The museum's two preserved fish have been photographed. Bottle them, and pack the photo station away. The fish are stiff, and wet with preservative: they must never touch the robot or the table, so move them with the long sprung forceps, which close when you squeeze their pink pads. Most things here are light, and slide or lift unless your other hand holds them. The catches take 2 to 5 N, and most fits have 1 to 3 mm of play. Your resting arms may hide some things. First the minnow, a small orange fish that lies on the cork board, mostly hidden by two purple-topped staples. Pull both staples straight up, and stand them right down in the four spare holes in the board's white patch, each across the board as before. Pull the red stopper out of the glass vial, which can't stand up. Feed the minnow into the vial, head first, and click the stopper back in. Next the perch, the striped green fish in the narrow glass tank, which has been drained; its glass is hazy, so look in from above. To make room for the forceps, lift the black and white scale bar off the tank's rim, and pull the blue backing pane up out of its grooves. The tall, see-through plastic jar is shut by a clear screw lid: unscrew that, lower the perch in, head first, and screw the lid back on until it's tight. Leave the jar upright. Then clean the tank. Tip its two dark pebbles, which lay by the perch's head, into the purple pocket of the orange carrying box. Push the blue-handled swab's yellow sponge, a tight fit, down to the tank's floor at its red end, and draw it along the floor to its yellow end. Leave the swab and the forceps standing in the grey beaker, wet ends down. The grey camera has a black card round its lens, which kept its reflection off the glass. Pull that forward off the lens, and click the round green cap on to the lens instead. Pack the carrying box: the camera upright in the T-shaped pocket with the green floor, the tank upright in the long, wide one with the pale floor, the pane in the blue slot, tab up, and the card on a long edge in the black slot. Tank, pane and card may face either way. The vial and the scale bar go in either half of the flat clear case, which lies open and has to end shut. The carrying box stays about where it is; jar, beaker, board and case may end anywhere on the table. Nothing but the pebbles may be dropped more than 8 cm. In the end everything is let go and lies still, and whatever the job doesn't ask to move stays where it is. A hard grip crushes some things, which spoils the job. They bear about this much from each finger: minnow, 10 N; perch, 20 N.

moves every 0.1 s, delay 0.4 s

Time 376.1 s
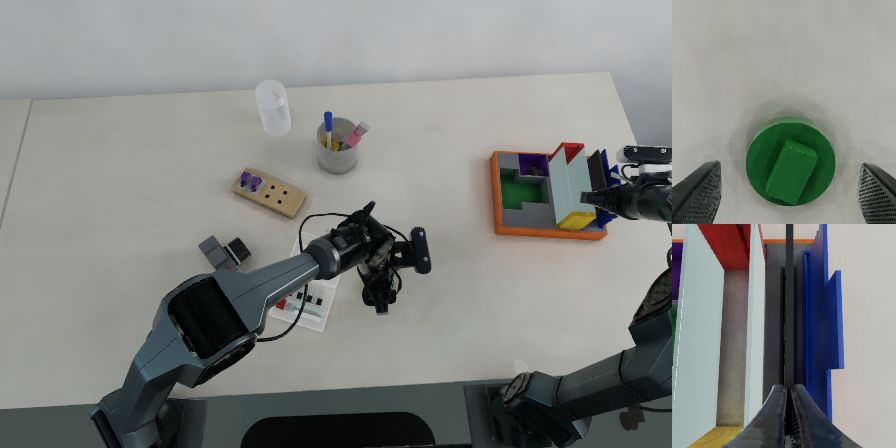C567 R626691345502587550600501494004 L518707310517599501507500400076

L501510498
R500502500 L501511498
L501508498
L501505497
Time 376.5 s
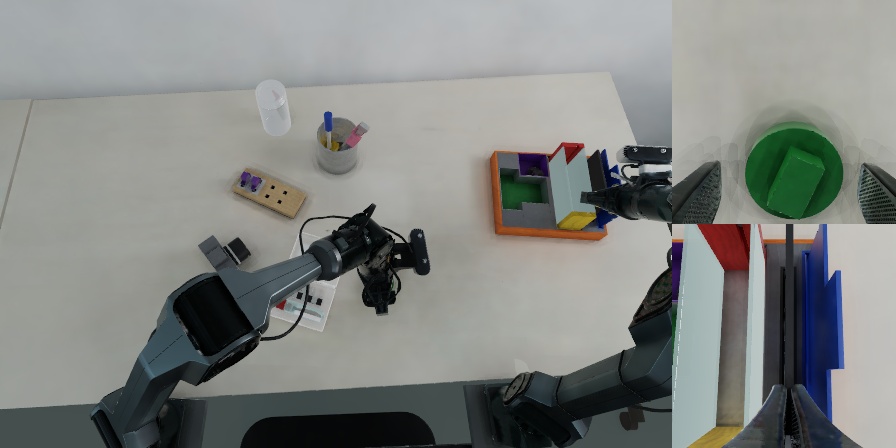C567 R626691345502587550600501494004 L518710310517599501507500400076

L501503497
L501502497
R501501500500500500514 L500502497499500499460
R500501500500500500512 L500502497499500499460
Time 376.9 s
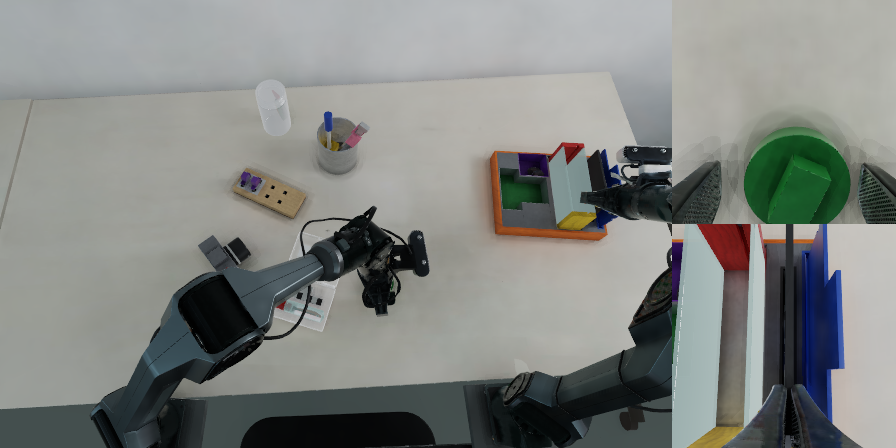C567 R626691345502586550600501494004 L518712310516599501507500400076

R500501500500500500508 L501502498499500499460
R501498502 L501501498500499499460
R502497502 L500501498500499499460
R502497502 L500501499500499500460
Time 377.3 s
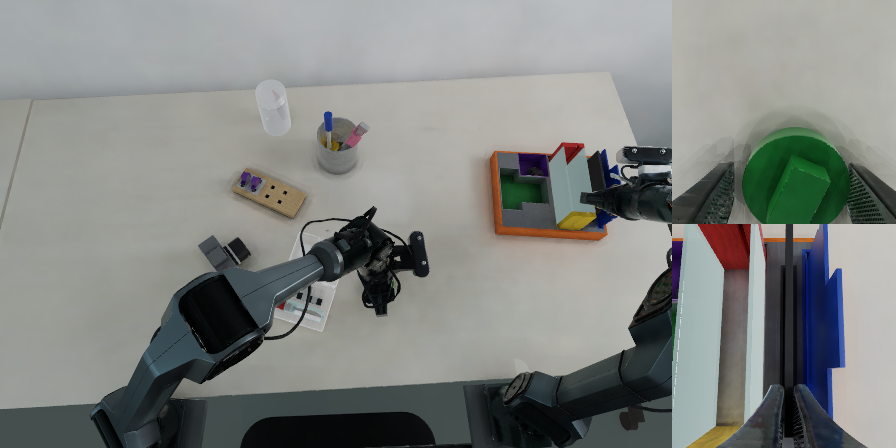C567 R626691345502587550600502493011 L518712310516599501506500400058

R502498502
R501498502
R501498502
R501498501
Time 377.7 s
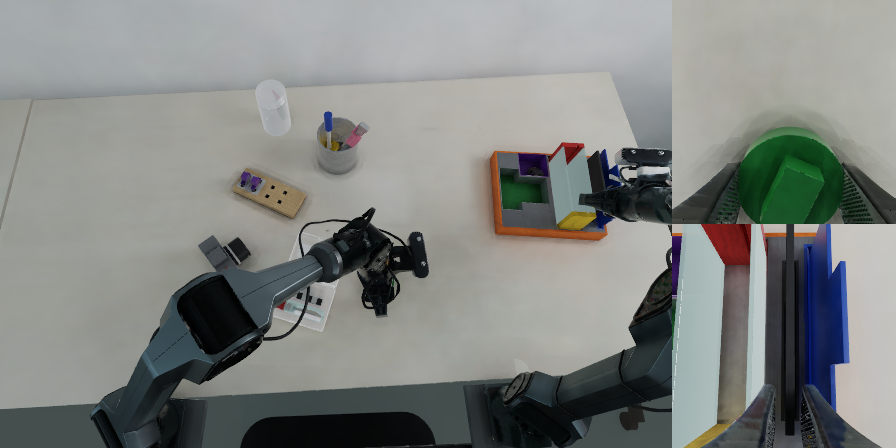C567 R626692345502587549600502493016 L518713310518598501506500400053

hold
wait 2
R500490497 L499490500
R499480494 L498479500
R497466491 L484470511499498500490
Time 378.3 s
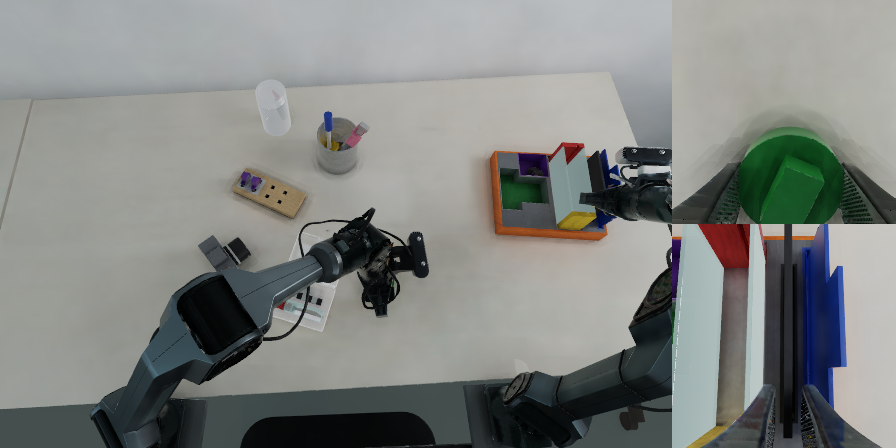C567 R626692345502587550600502493016 L518713310518598501507500400053

R495454488 L471462524499496498490
R484463498498497500540 L464464530499495497490
R472477508497494500540 L459472531499494497490
R464489516496493501527 L459478526498495497490
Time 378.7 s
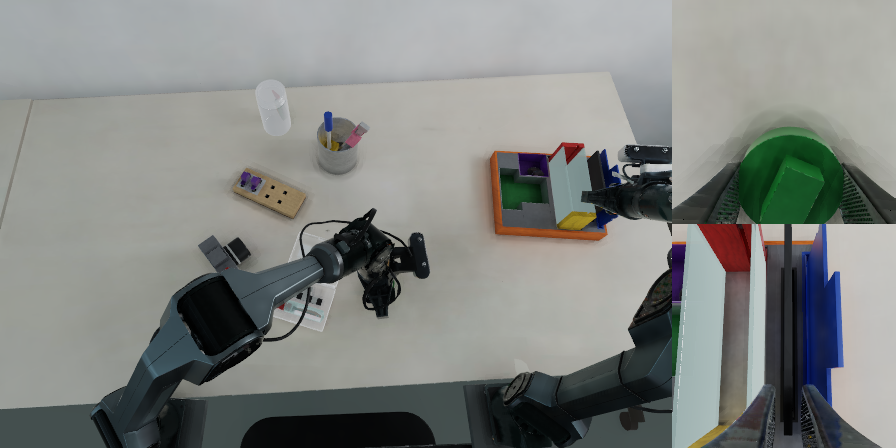C567 R626689345502586550600502493016 L518711309517599500507499400053

R469494513496494501508 L470484517499497498490
R470496514497495501500 L469484516499497497490
R467499515497495501500 L465483517499496497490
R462501518496494501500 L461482517499496497490
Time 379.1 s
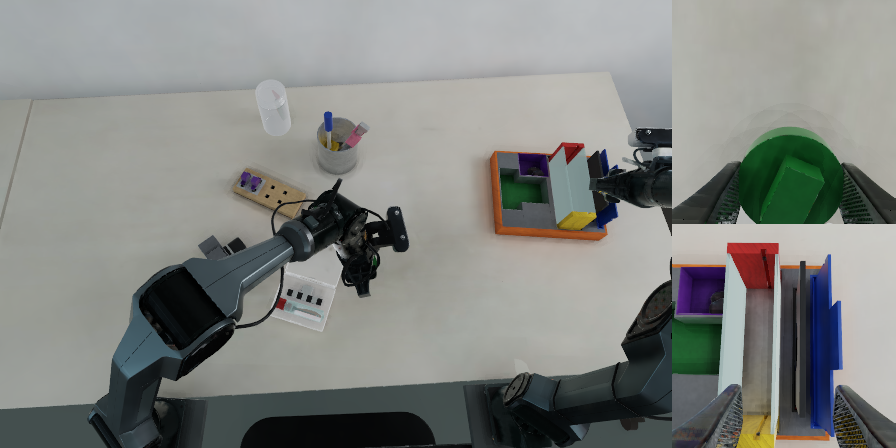C567 R622678346501587550600502496053 L508702317519598500514497401053

R470503513496495501500 L468484515500496497490
R470504511496495500500 L468484513500497497490
R467504512496495500500 L464484513500496497490
R462504514496494500500 L459483513499495496490
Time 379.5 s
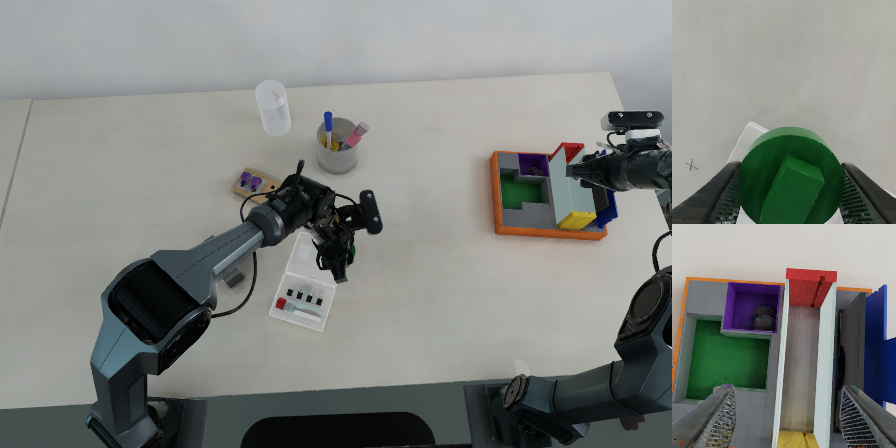C567 R611676352497587549600502502057 L498699322522598499519495402053

R470504510497495500500 L466486511500496497490
R469504508497495499500 L466487509500496496490
R466504509496495499500 L463486507500496496490
R461504511496495499500 L458485507500495495490
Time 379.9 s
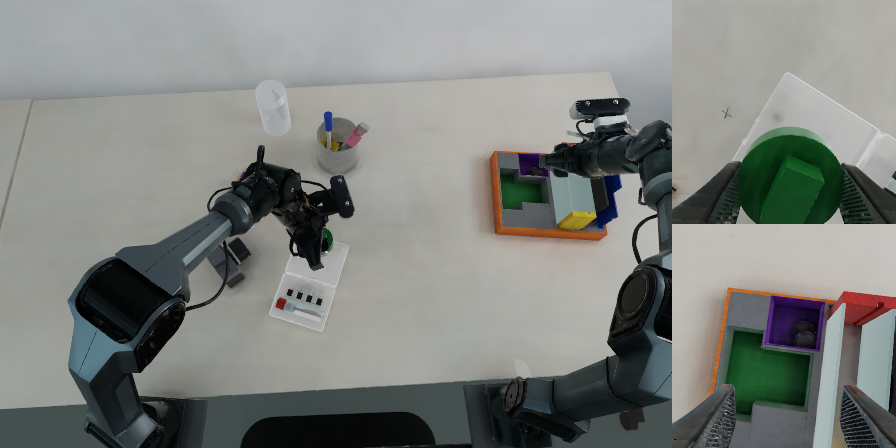C567 R600676357494589546600503507057 L487696326524597500524494403053

R470504508497496499500 L466486506501496496490
R469505505497496499500 L465487503501496496490
R465505505497496499500 L462487502502495496490
R460505507497495499500 L458486501502494495490
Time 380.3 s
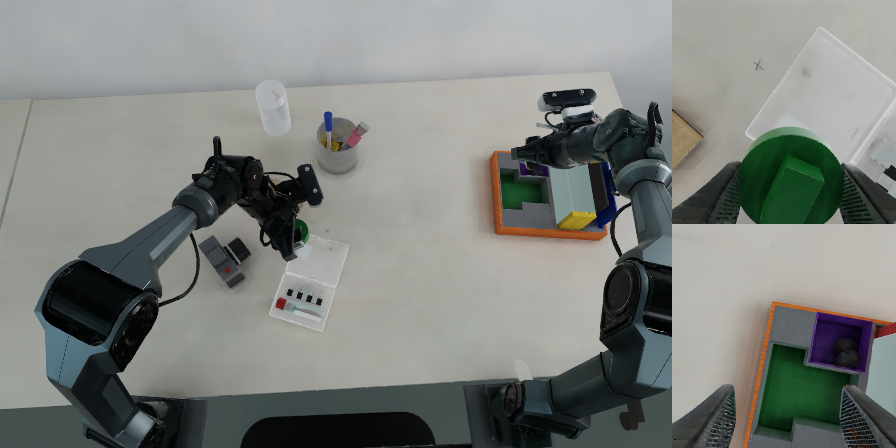C567 R589677361492589544599503512057 L475693328528596500530492405053

R469504505498496499500 L466488502502495496490
R469504503498496498500 L466488500502495496490
R466504502498496498500 L463488496502495496490
R460504503498495498500 L458487494503494495490
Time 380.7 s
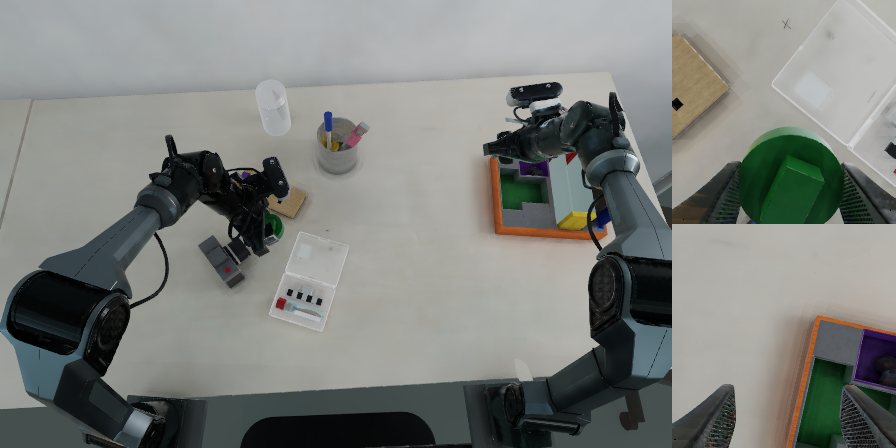C567 R577678364490590542599503517057 L464691329532595503536491407053

R469504501498496498500 L466488496503495496490
R469504500498496498500 L467489494503495495490
R466504498498496498500 L464489491504494495490
R461505498498496498500 L459488487504492494490
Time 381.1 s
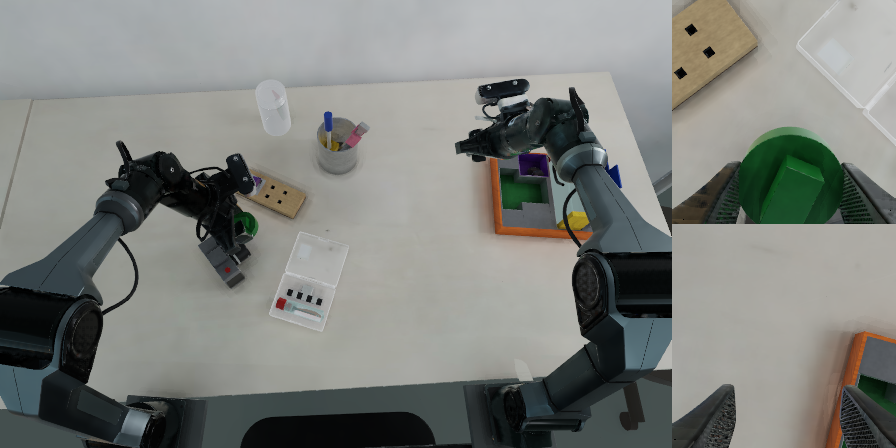C567 R565679366488591541598503521057 L452689329535593507543490410053

R469504498499496498500 L468490490504494496490
R469504497499496498500 L469490488505494496490
R466504496499496498500 L468490485506493496490
R461504495499496498500 L462490482507491495490
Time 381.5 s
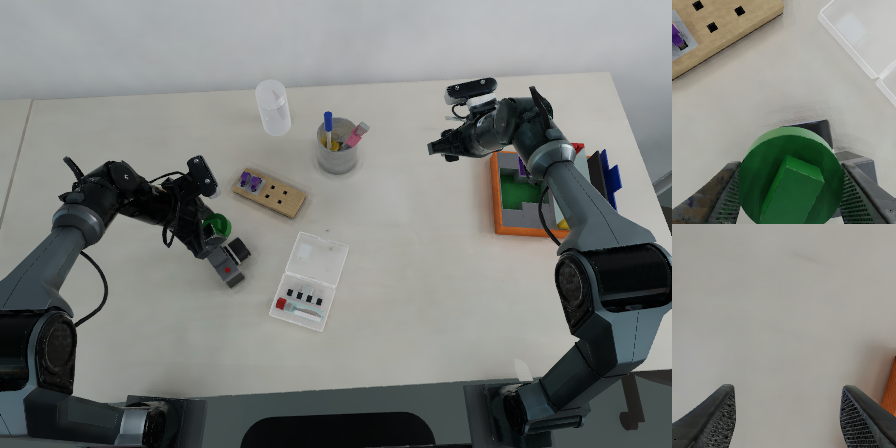C567 R553680366487591540597502526057 L440686326539591513550491414053

R469504495499496498500 L470491487506493496490
R469504494499496498500 L472492485506492497490
R467504492500496498500 L472492482507491497490
R462504491500496498500 L468492478508489497490
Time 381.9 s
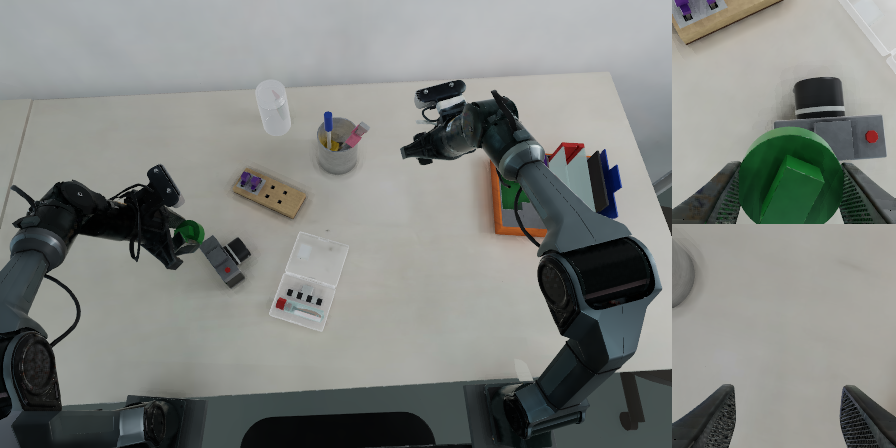C567 R541681365486591539595502530057 L429685322541589521557492418053

R470504492500497498500 L475493483507492498490
R470503492500497498500 L479493483508492498490
R467503491501496498500 L480494482509492499490
R463504489501496498500 L478494479509490499490
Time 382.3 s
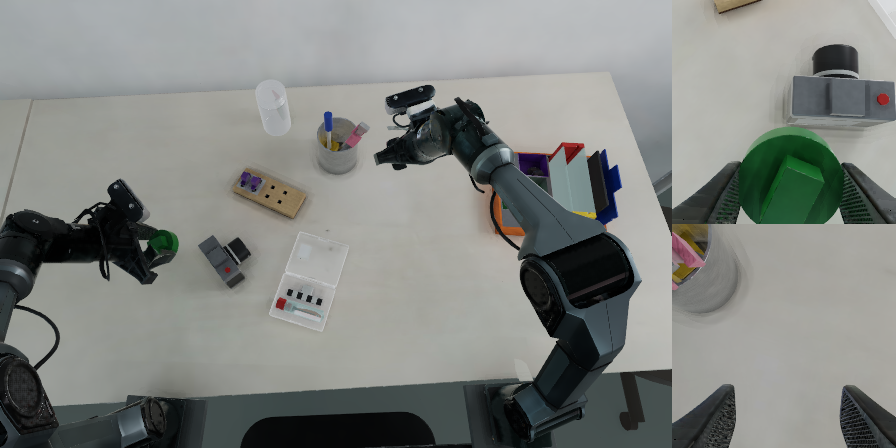C567 R530682363485591538594502534057 L419683316541586531566495425053

R471504490501496498500 L483495484507493499490
R471503489501497499500 L491495491505496500490
R468503488501496499500 L498495496503499500490
R463503487502496499500 L501496498
